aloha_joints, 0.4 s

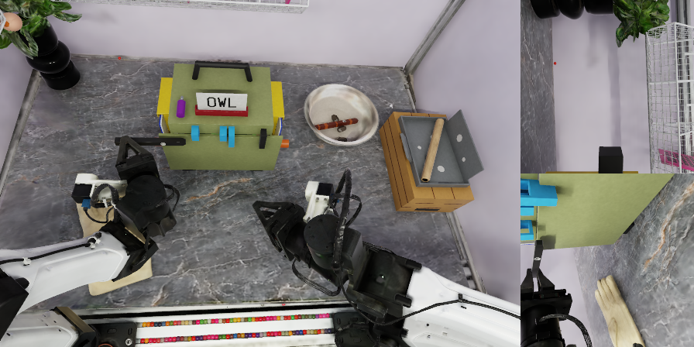R joints 59 57 29 1 14 92, 210 -43 171, 66 60 -44, -27 -36 -89, 30. L joints -39 86 26 57 -64 -89, 349 219 181, 90 43 -5, 8 -5 100, 12. Camera 12 22 734, 44 -10 -89, -5 -99 9
[-0.676, 1.506, 0.448, 0.993, -1.111, -1.553, 0.13, 1.022, 0.991, 0.514, 0.015, 0.253, 1.604, 0.33]

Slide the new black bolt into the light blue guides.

[-0.668, 1.524, 0.468, 1.079, -1.094, -1.539, 0.00, 1.022, 0.992, 0.514, 0.015, 0.253, 1.604, 0.33]
